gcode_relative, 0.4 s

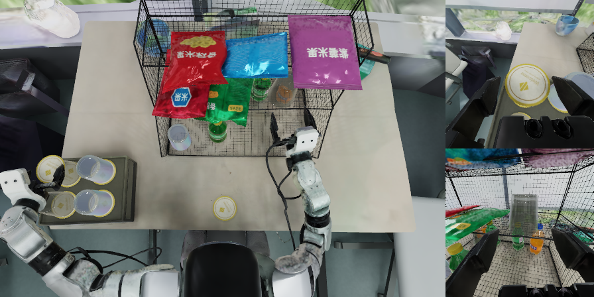R 390 -178 234, 99 15 2, 15 -99 0, 81. L 267 472 189, 84 12 -53, 15 -99 1, 81. Camera 136 -3 843, 26 0 -96, -3 -100 -1

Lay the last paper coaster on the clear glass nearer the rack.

T1 G91 G1 X0.0 Y0.0 Z0.0 A0.0 B0.0 C0.0 S82.0
T2 G91 G1 X0.6 Y-40.6 Z14.4 A-1.5 B-1.6 C-7.9 S82.0
